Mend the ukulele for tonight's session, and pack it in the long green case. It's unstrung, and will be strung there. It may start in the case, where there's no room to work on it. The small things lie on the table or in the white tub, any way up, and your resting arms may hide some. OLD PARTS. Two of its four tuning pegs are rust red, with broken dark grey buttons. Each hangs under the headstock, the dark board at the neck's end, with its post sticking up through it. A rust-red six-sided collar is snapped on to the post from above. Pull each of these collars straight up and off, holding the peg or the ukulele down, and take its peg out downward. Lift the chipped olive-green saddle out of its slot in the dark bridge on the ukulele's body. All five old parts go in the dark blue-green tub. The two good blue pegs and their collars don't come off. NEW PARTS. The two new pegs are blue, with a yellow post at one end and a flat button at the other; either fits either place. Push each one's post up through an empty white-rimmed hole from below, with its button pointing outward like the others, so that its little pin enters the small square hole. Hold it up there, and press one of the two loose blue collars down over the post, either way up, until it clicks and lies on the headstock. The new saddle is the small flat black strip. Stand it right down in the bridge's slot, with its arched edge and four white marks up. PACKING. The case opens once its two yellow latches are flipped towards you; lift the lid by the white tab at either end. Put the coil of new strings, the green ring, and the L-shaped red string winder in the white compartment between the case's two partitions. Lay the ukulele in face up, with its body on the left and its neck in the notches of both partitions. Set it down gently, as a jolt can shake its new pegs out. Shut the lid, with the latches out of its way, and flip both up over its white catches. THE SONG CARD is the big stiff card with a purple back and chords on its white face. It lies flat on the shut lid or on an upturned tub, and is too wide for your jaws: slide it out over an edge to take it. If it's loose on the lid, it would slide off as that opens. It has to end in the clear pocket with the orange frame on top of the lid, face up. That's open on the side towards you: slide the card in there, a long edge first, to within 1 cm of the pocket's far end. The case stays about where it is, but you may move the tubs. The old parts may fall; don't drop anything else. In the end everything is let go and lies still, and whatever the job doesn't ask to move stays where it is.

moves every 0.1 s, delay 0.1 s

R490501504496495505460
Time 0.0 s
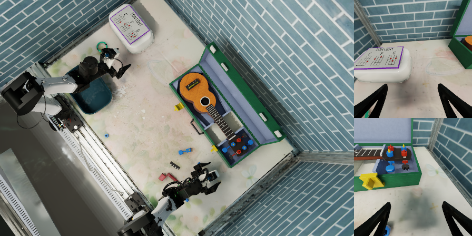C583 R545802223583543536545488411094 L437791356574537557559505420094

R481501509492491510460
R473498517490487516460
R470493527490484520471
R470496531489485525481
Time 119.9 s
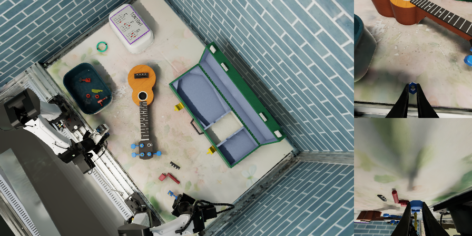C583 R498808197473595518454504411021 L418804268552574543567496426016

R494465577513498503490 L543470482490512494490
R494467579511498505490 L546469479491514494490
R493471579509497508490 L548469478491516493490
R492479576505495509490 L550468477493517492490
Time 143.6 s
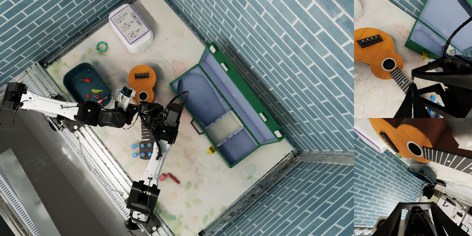C583 R458781295429549551480556420053 L459777295568564535570456444003

R500500500500500500513
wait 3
R502498497
R506495494
R509493492 L496503506501503505498
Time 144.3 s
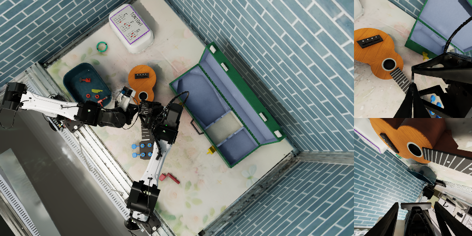C583 R458781295430549551480556420065 L459777295568565535570457444003

R511490490 L492505511502508509498
R513488490 L489507520503512514498
R511488489 L488507524504516517498
R503494487503497492500 L489508525504519520498
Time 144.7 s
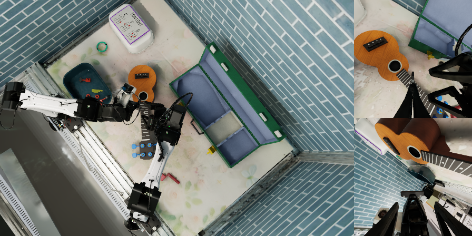C583 R462780293431550552480556419065 L456779300563570533571465439003

R495500485506496482500 L492507524503522521498
R488507485510494469500 L494508524502524521498
R482516484511492460500 L495514524502525523498
R481522488512491452500 L495520523501526524498
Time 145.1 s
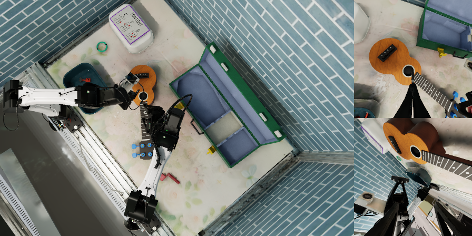C583 R460778289439558553495564423065 L454779311554580526566479427003

R485526493514490448500 L497521522500527524498
R488524496515489444500 L499520522499527523498
R491521500516489442500 L501520522499527523498
R492515503516489441500 L502521521498527522498
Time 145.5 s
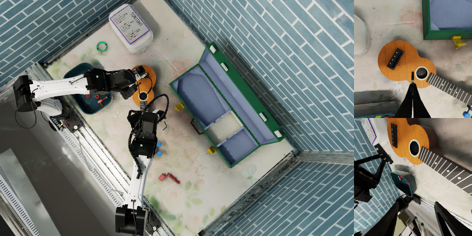C583 R450784285463575555538566435065 L454783321540590517551494414003

R494511505516489441500 L502522520498527522498
R497506507514491442500 L502522519497526521498
R499503507514492444500 L501521518496525520498
R502499507512495448500 L500520516495523517498
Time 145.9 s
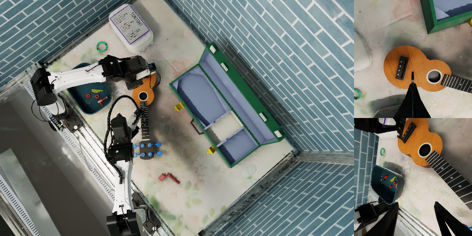C583 R442786284495578562579541454065 L457788330525596509530501405003

R504499506511497452500 L498519514495521516498
R508499507508500460500 L496517509495517513498
R509503506506502467500 L496515506495514511498
R512508505503504478500 L494512501495509508498
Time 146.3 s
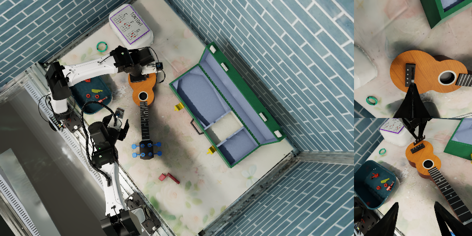C583 R439782285519568571594509466065 L459791336514599504511503401003

R512508504502504486500 L495510499495505506498
R511508504501504492500 L495509498496502505498
R508509503501504494500 L496508498496501504498
R507510503500504495500 L497509498496500504498
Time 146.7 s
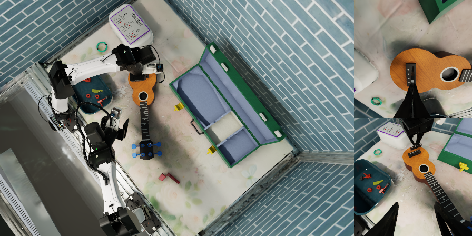C583 R441782286527564572594498466065 L459791336511599503505502400003

R506510503500504496500 L497509499496500503498
R505510502500503497500 L498508499497499503498
R503507501 L498505499
R502503500 L499502499
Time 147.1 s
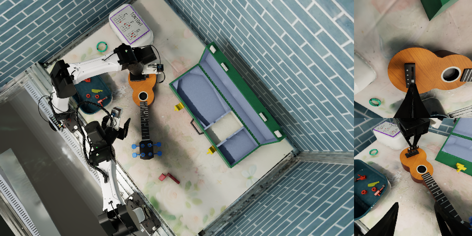C583 R442784287531563571593495464065 L458793336509600500505499400003

R500501500
hold
R499502499
R499502499
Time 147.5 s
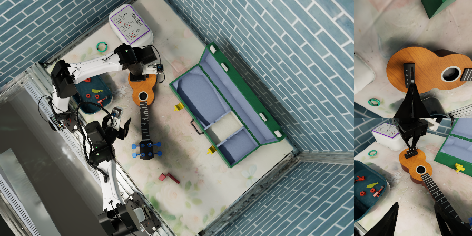C583 R443784287532562572593495463065 L458794336508600499505499400003

R499502499
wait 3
L500503501
L500506501
L499508501
L498511502
L497514501
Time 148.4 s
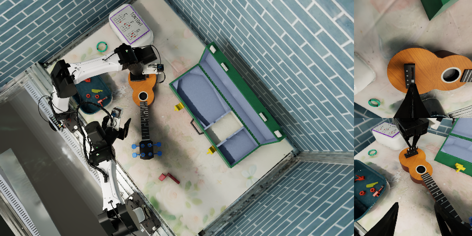C583 R442784287532562572593494463065 L459794336509600500505499400003

L495516501
L496513501
L497510501
L497507500
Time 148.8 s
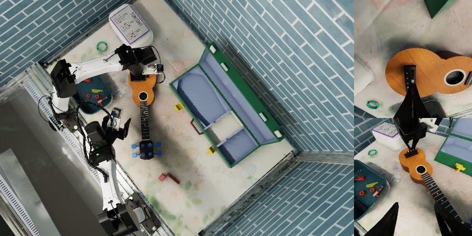C583 R442784287532562572593494463065 L458796337509600500505499400003

L497507500
L496507499
L496507499
L496506499
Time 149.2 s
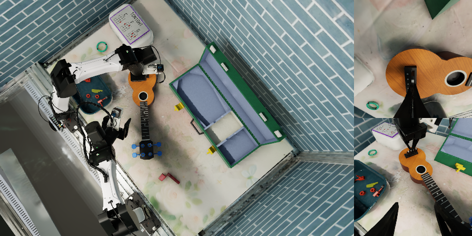C583 R442784287532562572593495463065 L458797337509600500505499400003

L498503500
hold
hold
hold
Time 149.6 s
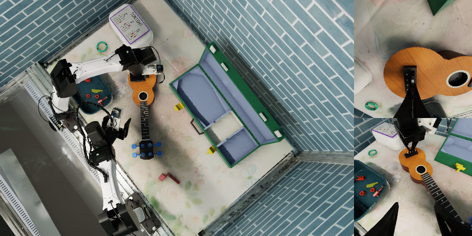C583 R442784287532562572593495463065 L458798337508600499506499400003

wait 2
L500501500
L500503500
L500505500
L500505500
L500505500
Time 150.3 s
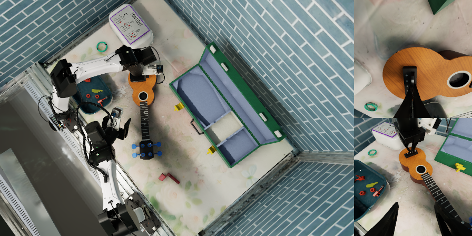C583 R442784287532562571593495463065 L457799337508600499505499400003

L500506500
L500504500
L500503500
L500503500
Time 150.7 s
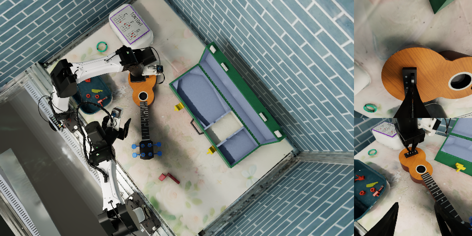C583 R442784287532562571593495463065 L457800337508600499505499400003

L500503500
L500503500
L500503500
L500503500
L500503500
R506501490498499501476 L500503500500501500526
R511502481497499502476 L500503500500501500526
R518502469495499503486 L500497499499501500518
R522494463496499505500 L500490497
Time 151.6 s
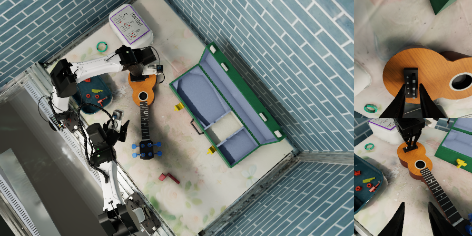C583 R443788282531566569593493465042 L458800337509600500505499400027

R525491459497500506500 L499483498
R526494456496500506500 L500476499
R526500453495499506500 L502471500
R527503452495500506500 L503469500
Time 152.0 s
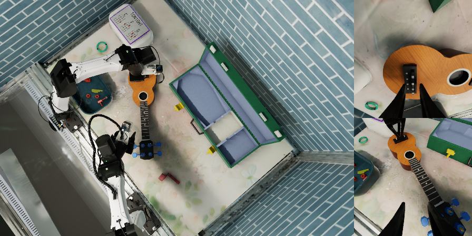C583 R451787269528570566593497464042 L457797337508600499505498400027

R527505451495500506500 L489478507500497499500
R526505451496500506500 L476485515500493498500
R525508452496501505500 L461493526501488496500
R525510452497502504500 L453494534503485492500
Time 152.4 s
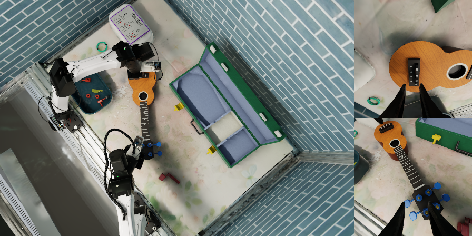C583 R461789253525575562592502461042 L453795339506600498509497400027

R525514453497503504500 L454494540505484488500
R526517453496504503500 L458496543507483485500
R525520455495505502500 L460500546509482484500
R524524457494506501500 L460503547510482484500
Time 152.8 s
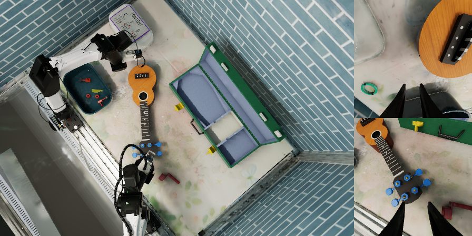C583 R470794237526577559588505454042 L433799350511599500529497404027

R523528459492507500500 L463503548511482484500
R523531461490508499500 L466503550512482484500
R520529466490507499500 L471501547513484485500
R518528470489507499500 L475499545513486486500
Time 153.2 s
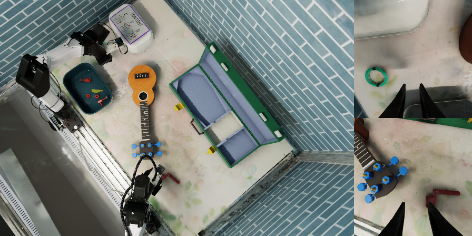C583 R479802224532580550582502443042 L415806362519598508551497414027

R513521478492505499500 L484494538512490488500
R510515485494503499500 L490491533511493489500
R506507492497500499500 L500487523510497492500
R503502497 L505487515508499494500
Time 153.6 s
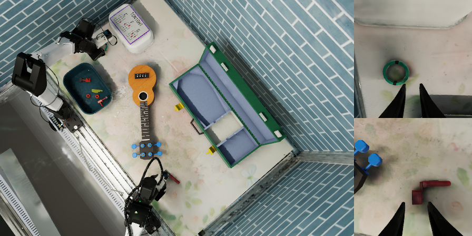C583 R483810216536585539577497436042 L406809371525595517562497421027

L508486511507500495500
L507486509506501496500
L506486508505501496500
L506486507505500497500
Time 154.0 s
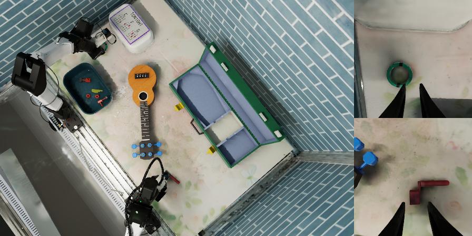C583 R483810215536585539577496437042 L406809373527594519562498422027

L505487506504500497500
L504490506503500498500
L503494504
L502497503
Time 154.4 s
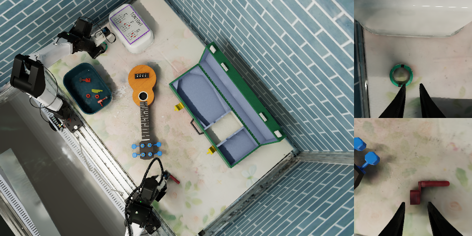C583 R483810215536585539578496438042 L407807373529593522562499421027

L502497503
L502497503
L501497503
L501499502
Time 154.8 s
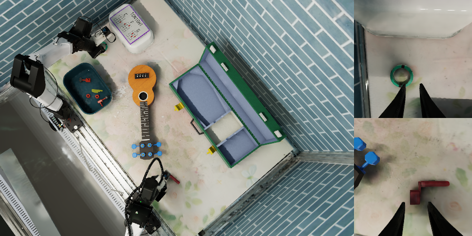C583 R483810215536585539578496438042 L407806374529593522562499421027

hold
hold
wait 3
R501506501 L500508500
R502511502 L501514501
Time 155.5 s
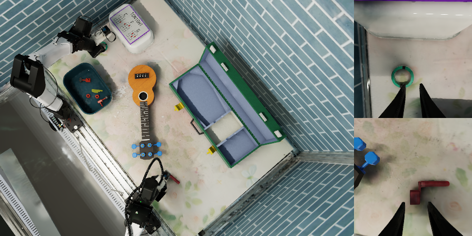C583 R483810215536585539578496438042 L408806374530593523562500421027

R502513504 L502518502
R502508505 L501518500
R503505507 L499519498
R503504507 L499519497
